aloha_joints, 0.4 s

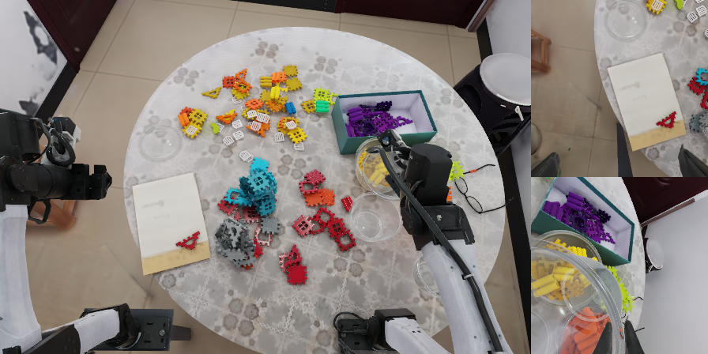R joints 4 65 61 -31 23 -42, 350 -354 284, 78 -34 -52, 19 -67 71, 8. L joints 11 77 98 -85 7 10, 272 346 314, 45 -2 -89, -1 -100 2, 92. Camera -17 -10 927, 44 -2 -90, 1 -100 2
[0.200, 1.347, 1.705, -1.481, 0.120, 0.182, 1.00, 0.061, 1.139, 1.073, -0.539, 0.396, -0.734, 0.09]

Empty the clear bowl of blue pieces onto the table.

[0.200, 1.347, 1.705, -1.481, 0.120, 0.182, 1.00, -0.226, 1.129, 1.179, -0.702, 0.094, -0.723, 0.00]
